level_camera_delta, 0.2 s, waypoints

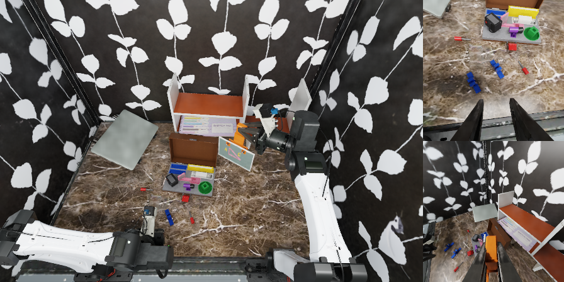R 106 478 456, -81 15 56, 57 0 82, 16. L -183 778 237, 9 75 65, 100 -6 -6, 44. Camera 882, 1 76 65, 100 -2 0

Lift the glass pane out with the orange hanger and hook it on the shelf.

R536503532497515499484 L491503501484495501499
